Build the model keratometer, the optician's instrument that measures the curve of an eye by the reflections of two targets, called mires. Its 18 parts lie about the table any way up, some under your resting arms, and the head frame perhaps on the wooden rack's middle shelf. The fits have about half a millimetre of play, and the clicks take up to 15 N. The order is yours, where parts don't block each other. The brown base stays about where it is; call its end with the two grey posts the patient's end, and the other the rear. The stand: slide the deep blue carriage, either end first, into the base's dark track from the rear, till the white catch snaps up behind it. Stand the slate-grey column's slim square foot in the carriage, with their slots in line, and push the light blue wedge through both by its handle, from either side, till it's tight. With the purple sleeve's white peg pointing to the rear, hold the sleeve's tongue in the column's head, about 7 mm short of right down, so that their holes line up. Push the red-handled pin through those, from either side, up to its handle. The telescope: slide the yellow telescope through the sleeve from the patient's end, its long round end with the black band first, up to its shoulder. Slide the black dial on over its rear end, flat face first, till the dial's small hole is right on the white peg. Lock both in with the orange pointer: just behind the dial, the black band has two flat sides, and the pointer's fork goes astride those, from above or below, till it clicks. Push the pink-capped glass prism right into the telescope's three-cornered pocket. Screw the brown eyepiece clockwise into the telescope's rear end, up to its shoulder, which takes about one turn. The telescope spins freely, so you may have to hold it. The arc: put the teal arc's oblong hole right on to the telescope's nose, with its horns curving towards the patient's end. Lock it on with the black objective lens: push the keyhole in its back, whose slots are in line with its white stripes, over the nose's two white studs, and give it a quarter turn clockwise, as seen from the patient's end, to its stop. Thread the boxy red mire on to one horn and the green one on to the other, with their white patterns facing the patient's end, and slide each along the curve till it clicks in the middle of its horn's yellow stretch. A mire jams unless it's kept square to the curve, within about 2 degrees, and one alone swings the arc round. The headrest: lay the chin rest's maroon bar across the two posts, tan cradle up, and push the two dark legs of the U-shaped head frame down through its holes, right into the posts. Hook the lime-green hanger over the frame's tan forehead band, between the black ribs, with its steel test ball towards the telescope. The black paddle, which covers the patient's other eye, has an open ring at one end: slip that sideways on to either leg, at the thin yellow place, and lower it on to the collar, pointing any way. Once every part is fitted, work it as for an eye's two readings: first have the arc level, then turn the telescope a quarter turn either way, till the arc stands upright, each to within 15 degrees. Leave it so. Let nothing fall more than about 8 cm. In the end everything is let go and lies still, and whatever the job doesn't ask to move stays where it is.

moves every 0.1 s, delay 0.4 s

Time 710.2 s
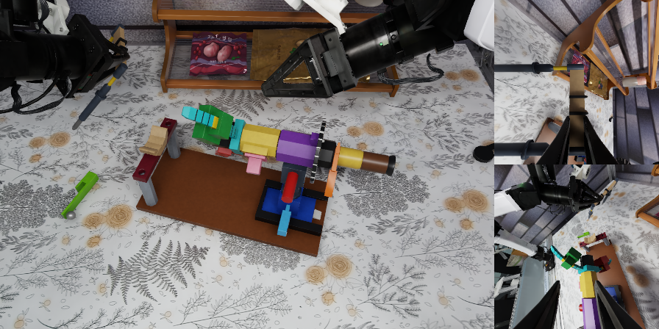C553 R507582341413549499531556577049 L452599375547556568565426516020

L515450471506514474490
L514453469506515475490
L513457467506515478490
L512460466506515480490
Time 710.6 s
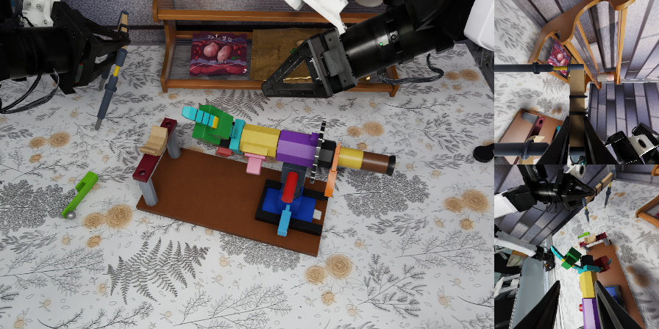C553 R507582341413549499531556577049 L456589370564541565543411514020

L510466473507512486490
L506472481508509492490
L504477487508506496490
L502482489507504498490
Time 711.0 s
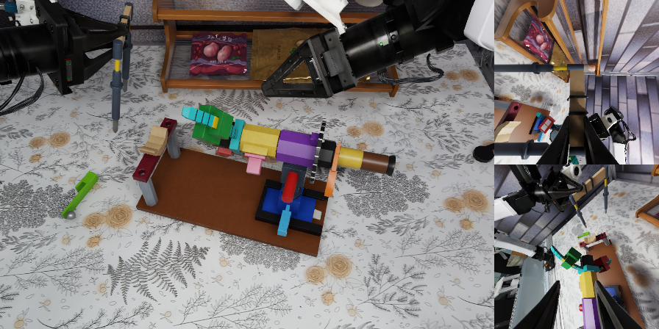C553 R507582341413549499531556577049 L459581363577525558523403512020

L501483491507503498490
L501484491507502499490
L500486493507502499490
L500491495505501500490
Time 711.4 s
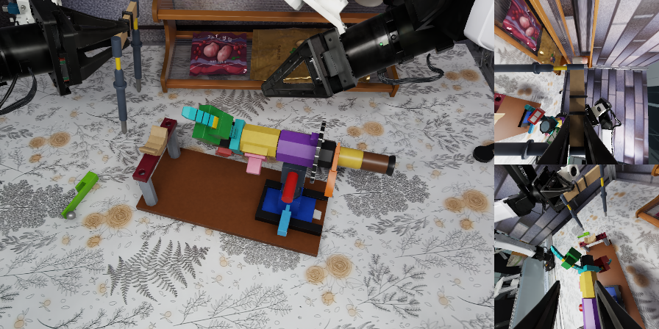C553 R507582341413549499531556577049 L461578360583519553515402511020

L500497499
L500502500
L500503500
L500502500
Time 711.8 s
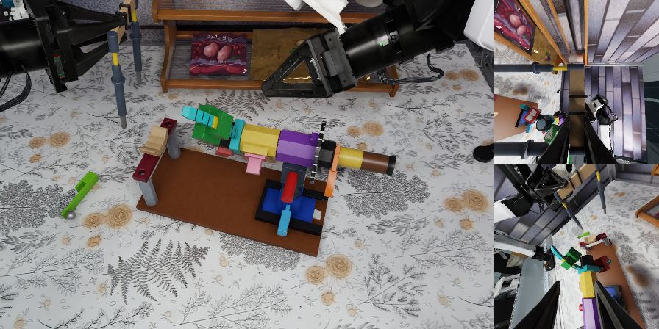C553 R507582341413549499531556577049 L461573358584514552514401505020

hold
L501498494499503497490
L503495487499506494490
L503494481499509492490
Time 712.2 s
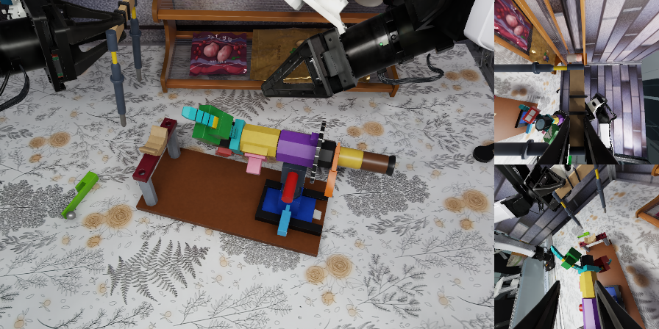C553 R507582341413549499531556577049 L461573358584514552514401504020

L504491478500511492490
L504491478501511493490
L505491478502511493490
L504495480502510494490
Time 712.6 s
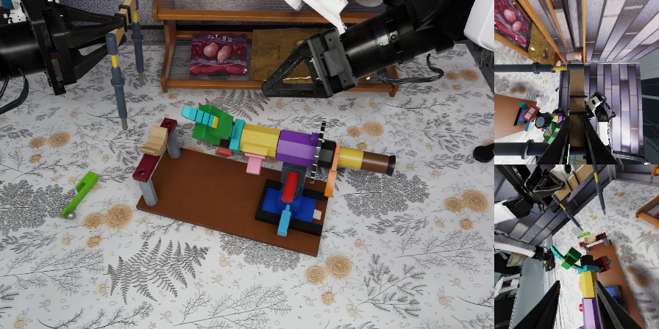C553 R507582341413549499531556577049 L461574356585513551512401505020

L503497483501509495490
L502498486502507497490
L502498488502506498490
L502500490502504498490
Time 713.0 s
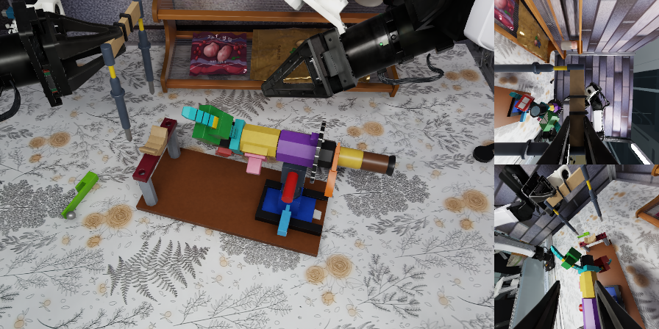C553 R507582341413549499531556577049 L463573350591506541504400504020

L501502492501504498490
L501503494501503499490
L500504496
L500506498
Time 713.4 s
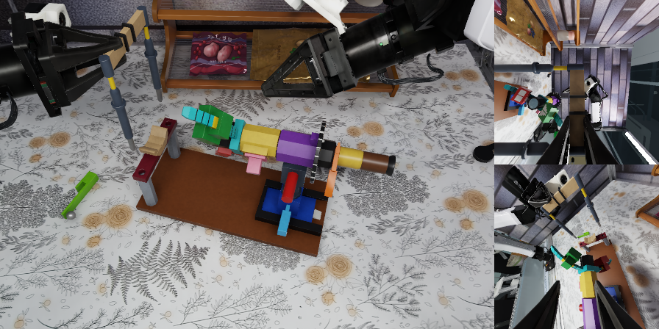C553 R507582341413549499531556577049 L463573346594502535502400503020

L500508500
L500509501
L499510502
L499511502
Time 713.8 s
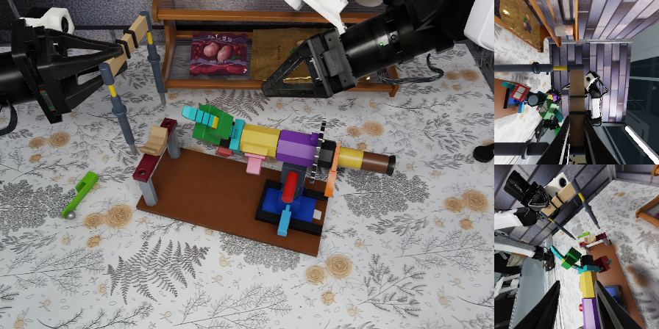C553 R507582341413549499531556577049 L464574343595501532500400500020

L499512503
L499513504
L499514505
L499515506
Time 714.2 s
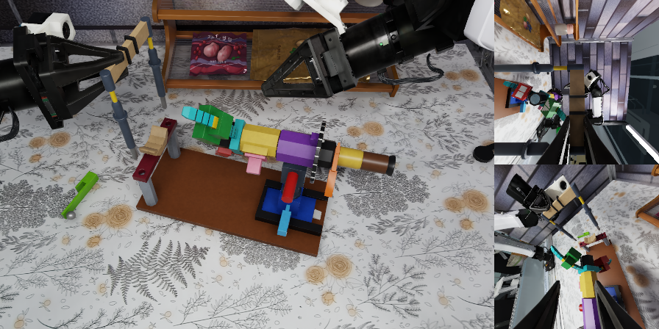C553 R507582341413549499531556577049 L464575342595500531501400499020

L499515506
L499514505
L499514505
L499512505
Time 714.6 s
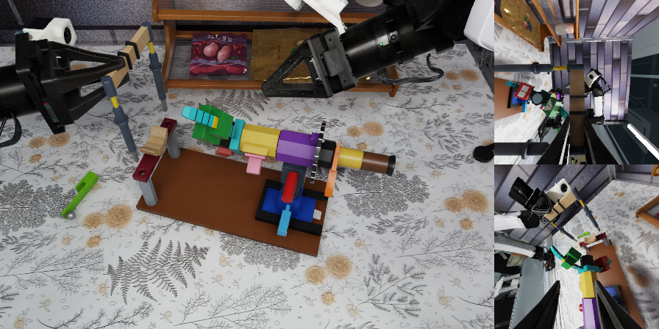C553 R507582341413549499531556577049 L464577342595500531501400498020

L499510505
L499508505
L499508505
L499508505497499499490
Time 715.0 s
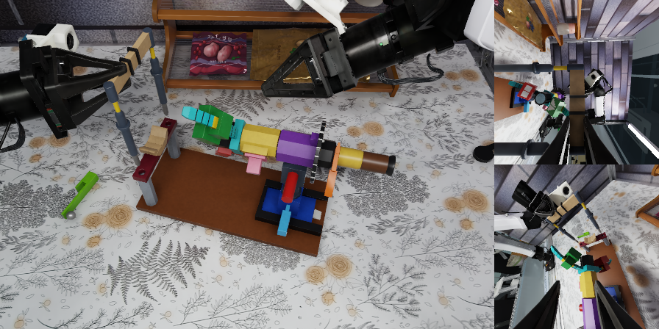C553 R507582341413549499531556577049 L464579342595500531501400498020

L499508505497499499490
L499507504497499499490
L499504503
L500501502
